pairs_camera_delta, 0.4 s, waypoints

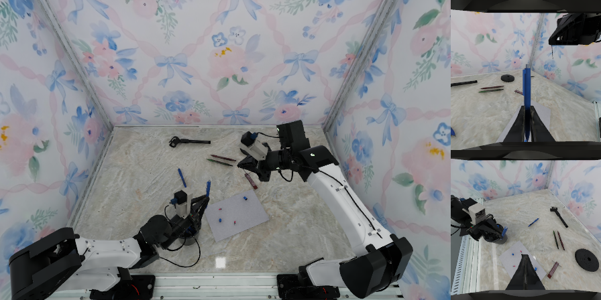R 52 47 712, -80 15 57, 30 -73 61, 0. L -67 164 760, 68 -58 46, 72 39 -57, 9. Camera 888, 1 -63 -78

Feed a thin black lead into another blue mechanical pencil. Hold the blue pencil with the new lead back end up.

R: position x=-36 y=-24 z=-64 rotation rx=+1.4 ry=-5.4 rz=+18.7 | L: position x=+1 y=-22 z=-47 rotation rx=+9.6 ry=+7.7 rz=-3.8 grip=-9
